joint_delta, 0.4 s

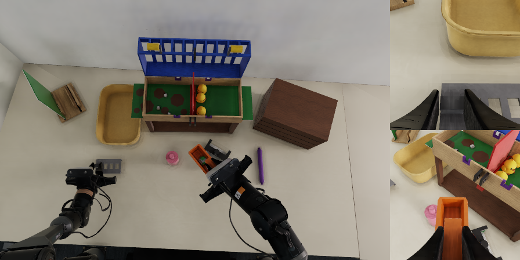R joints 30 73 -61 18 31 -22, 306 -68 281, 57 53 -63, 68 -73 0, 16. L joints 7 95 -13 5 -37 -1, 311 325 57, 77 5 -64, 7 -100 0, 22. Camera 195 -3 1002, 28 -2 -96, 5 -100 3

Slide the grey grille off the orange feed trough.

R500500500500500500484 L498560506493435508478
